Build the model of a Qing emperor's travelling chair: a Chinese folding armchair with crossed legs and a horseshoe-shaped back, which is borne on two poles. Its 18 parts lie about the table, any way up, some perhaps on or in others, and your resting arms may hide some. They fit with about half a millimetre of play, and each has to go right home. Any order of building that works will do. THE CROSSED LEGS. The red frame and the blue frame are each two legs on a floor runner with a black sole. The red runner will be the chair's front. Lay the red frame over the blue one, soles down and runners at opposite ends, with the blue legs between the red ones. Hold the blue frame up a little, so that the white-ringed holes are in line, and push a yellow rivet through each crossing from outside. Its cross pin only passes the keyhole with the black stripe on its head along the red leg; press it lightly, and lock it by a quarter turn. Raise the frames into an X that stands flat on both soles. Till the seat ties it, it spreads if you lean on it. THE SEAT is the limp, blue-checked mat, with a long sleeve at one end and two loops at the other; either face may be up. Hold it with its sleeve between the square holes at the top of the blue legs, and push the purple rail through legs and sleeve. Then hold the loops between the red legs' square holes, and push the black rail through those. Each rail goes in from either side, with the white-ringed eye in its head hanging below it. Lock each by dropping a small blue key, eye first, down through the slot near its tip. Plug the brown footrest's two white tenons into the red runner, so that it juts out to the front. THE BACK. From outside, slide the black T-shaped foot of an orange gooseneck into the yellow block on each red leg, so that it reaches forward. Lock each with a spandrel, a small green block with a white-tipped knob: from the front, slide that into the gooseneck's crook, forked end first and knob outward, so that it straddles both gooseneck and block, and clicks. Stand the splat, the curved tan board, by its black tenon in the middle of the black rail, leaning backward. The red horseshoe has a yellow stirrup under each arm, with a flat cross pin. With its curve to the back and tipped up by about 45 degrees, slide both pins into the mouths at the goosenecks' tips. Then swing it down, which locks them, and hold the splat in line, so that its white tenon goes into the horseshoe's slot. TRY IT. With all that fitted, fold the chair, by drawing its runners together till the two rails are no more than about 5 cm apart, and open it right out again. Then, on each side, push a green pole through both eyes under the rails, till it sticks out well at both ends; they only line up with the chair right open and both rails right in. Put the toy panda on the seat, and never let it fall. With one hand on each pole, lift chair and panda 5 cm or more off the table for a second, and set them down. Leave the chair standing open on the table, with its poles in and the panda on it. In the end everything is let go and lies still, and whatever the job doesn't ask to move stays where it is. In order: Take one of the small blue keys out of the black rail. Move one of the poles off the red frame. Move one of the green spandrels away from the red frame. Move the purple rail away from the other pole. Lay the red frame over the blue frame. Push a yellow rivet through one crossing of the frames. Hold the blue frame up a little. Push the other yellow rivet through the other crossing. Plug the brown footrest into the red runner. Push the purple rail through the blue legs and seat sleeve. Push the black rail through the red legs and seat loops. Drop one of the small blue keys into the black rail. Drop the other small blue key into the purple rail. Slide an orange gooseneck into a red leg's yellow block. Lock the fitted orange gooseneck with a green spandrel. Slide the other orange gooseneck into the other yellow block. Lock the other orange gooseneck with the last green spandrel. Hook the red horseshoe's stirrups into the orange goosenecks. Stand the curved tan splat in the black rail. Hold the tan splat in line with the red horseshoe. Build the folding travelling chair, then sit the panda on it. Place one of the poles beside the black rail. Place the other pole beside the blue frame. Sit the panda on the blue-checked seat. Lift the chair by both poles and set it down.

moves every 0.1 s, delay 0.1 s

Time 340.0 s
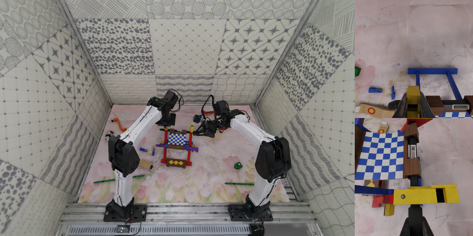C551 R528677368430571507511500599016 L486670381503594534599501489017

R492500501
R495500501
R496500501
R496500501
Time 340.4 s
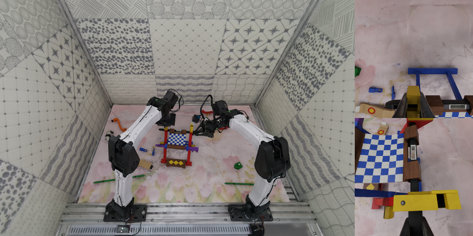C551 R527677368430571507511501599016 L486670381503594533599501489017

R496500500
R497500500
R497500500
R498500500
hold
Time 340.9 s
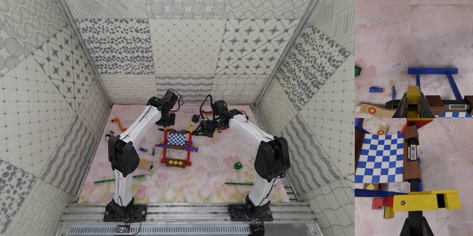C551 R526677368430571507511501599016 L485670381503594533599501489017

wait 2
L502499501
L502499501
L502499501
L502499501500500499518
L502499501500500499518
L502499501500500499516
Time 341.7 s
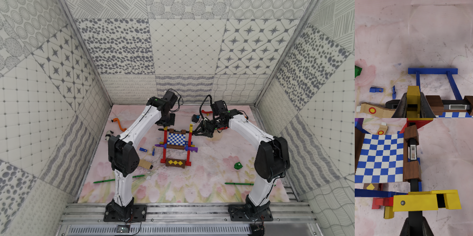C551 R526677368430571508512501599016 L485670381503594533599501489025

R502501500
R504501500 L500502499
R504501500 L499502499
R503501500 L499492496
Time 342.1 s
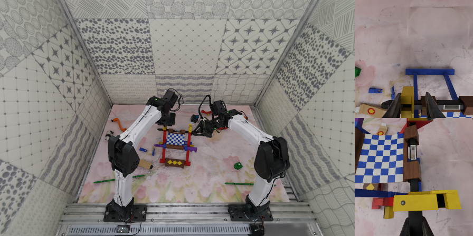C551 R525677368430571508511500599016 L486669381504594534599500489033

R503501500 L498481492
R503501500 L497472488
R503501500 L497472484
R503501500 L497487484494493499513
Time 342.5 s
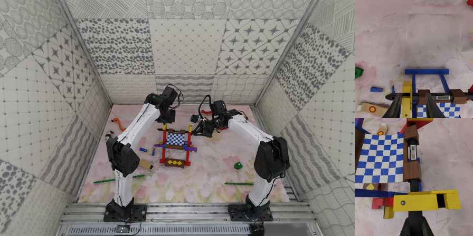C551 R525677368430571508511500599016 L486663381506593537599498489033

R502501500 L497500486491486496513
L497513489488481494507
L499516491487478492500
L500515494488477490500
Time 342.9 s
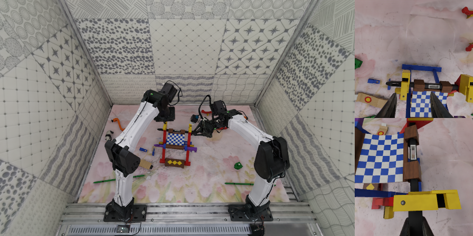C551 R525677368430571508511500599016 L486656378508593536600491501046

L500513494489476489500
L500512495490476489500
L499511496490475489500
L498511496489474490500
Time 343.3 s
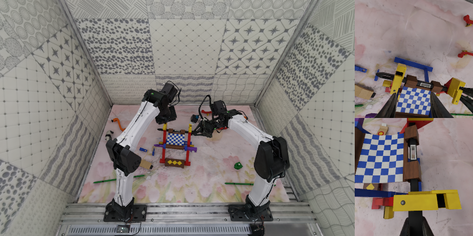C551 R525677368430571508511500599016 L488657376513594531595480522046

L497511496489474490500
L497510497489474490500
L497511497488474490500
L497511497488474490500
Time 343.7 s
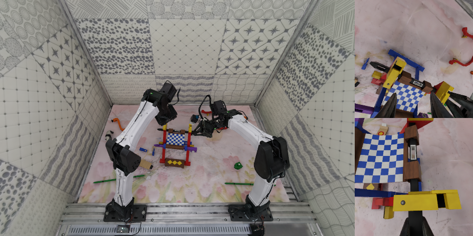C551 R525677368430571508511500599016 L489656376517594529584471545046

L498511497488475490500
L498511497487475490500
L498511497487475490500
L498511497486474490500
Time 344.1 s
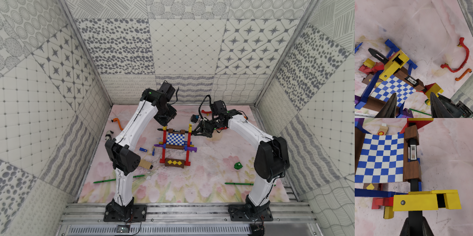C551 R525677368430571508511500599016 L490656375523594526568466565046

L498511496486474491500
L498513496485475491500
L498514496485475492500
L497519496484476493500
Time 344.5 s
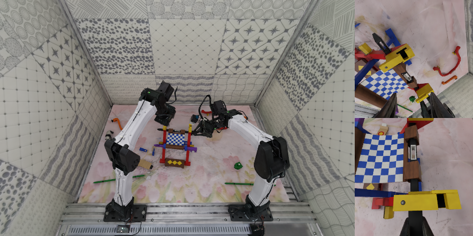C551 R525677368430571508511500599016 L490656374527593523547466582046

L497523496483477495500
L497524496484482496500
L496523497486485498500
L496525497486487499500
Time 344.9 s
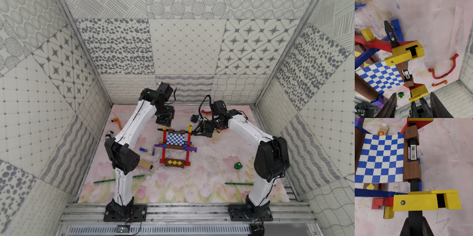C551 R525677368430571508511500599016 L490658374530593520529471591046

L496526498486487499500
L496527498486488500500
L495524498487490500500
L495520498490493501500
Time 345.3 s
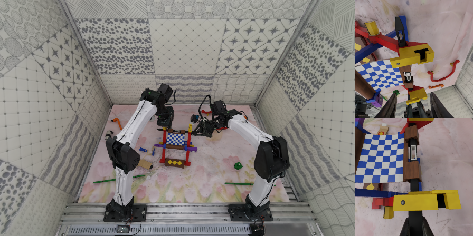C551 R525677368430571508511500599016 L491661373531594516517478596046

L495518497492496501500
L495516497493497502500
L494516497493498502500
L494513498494498502500
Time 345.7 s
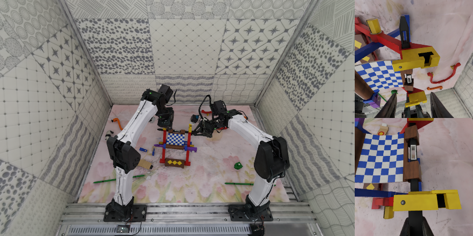C551 R525677368430571508511500599016 L491663373531594514513481597046

L495513498494499502500
L496511497495500502500
L498507496497500502500
L499502496
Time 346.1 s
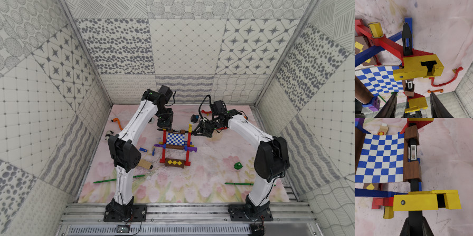C551 R525677368430571508511500599016 L490666373530595510512485598046

L499499498
L500497499
L500497499
L500497500
L500497500
L500497500
L500497500
L500497500
L500497500
L500497500
L500504501
L501509501
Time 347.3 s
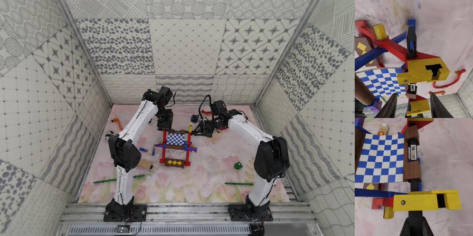C551 R525677368430571508511500599016 L489667372529595509512487598046

L502513502
L503510504
L503504506503500499500
L503501505504500499488
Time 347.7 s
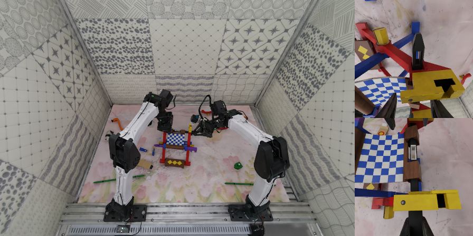C551 R525677368430571508511500599016 L489672372528596506512490599046

L504502505504500499488
L504505504503500499493
L504505504
L504503503
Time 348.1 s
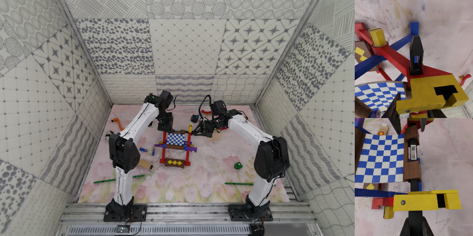C551 R525677368430571508511500599016 L490673372528596507512489599035

L504501502
L503499502
L502499502
L502499501
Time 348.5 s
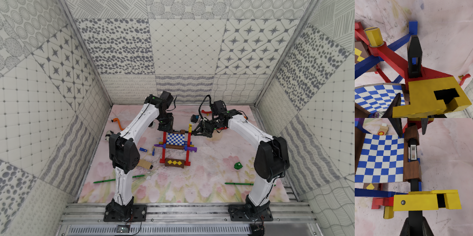C551 R525677368430571508511500599016 L490674373529595508512488599035

L502499501
L502499501
L501498501
L500498500
hold
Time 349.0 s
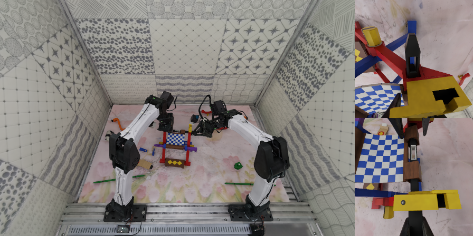C551 R525677368430571508511500599016 L491674373529595509512487598035

hold
hold
hold
L501501500499500500465
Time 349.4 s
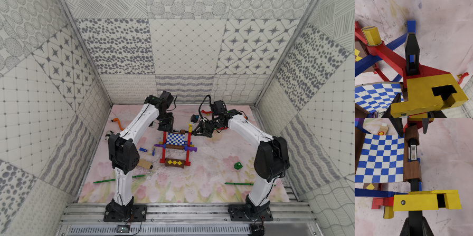C551 R525677368430571508511500599016 L490674373529595510512486598035

L500501500499500500465
L501501501500500500485
L499507494496500502500
L500506496497500501500
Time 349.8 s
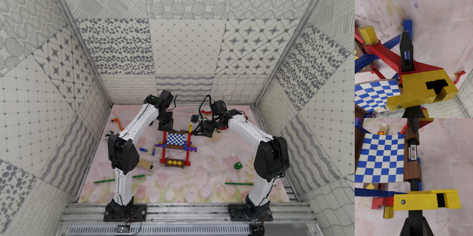C551 R525677368430571507511500599016 L491672374529595512511484598000

L500505498
L500504500
L500504501
L500503501
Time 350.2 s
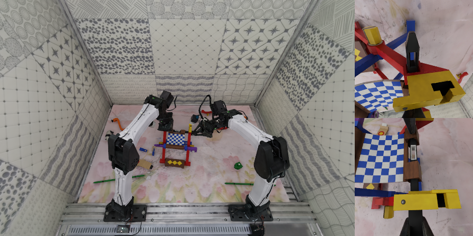C551 R525677368430571507511500599016 L490673373529595511512486598000

L500503501
L500503501
L500503501
L500503501
L500503501
L500503501
L500503501
L500502501
L500502501
L500502501
L500502500
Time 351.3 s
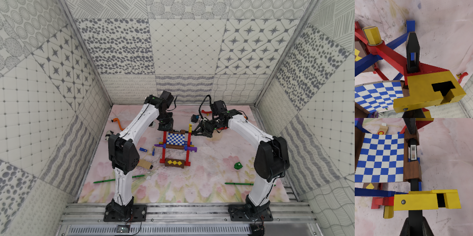C551 R525677369430571507511500599016 L490673373529595511512486598000

hold
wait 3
L502501500
L504501499499501500500
L503501499
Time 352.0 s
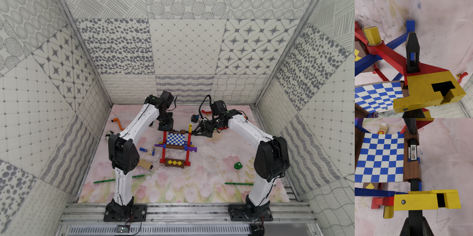C551 R525677369430571507511501599016 L491673373529595511512486598000

L503501499
L502501497
L502501497
L502500497
